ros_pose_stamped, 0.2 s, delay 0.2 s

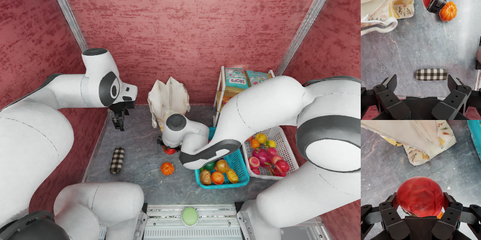R 301 113 134, 24 12 -96, -28 -94 -18, 69. L 333 309 318, 1 -1 -100, -100 -2 -1, 85. Camera -115 71 870, 64 -2 -77, -1 -100 1
right_pose: {position: {x: 0.3007, y: 0.1127, z: 0.1344}, orientation: {x: -0.979, y: 0.151, z: -0.110, w: 0.077}}
right_gripper: {position: 0.0691}
left_pose: {position: {x: 0.3327, y: 0.3086, z: 0.3178}, orientation: {x: -0.713, y: 0.701, z: -0.006, w: 0.002}}
left_gripper: {position: 0.0849}

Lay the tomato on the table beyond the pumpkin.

right_pose: {position: {x: 0.3076, y: 0.1355, z: 0.0635}, orientation: {x: -0.982, y: 0.129, z: -0.117, w: 0.080}}
right_gripper: {position: 0.0293}
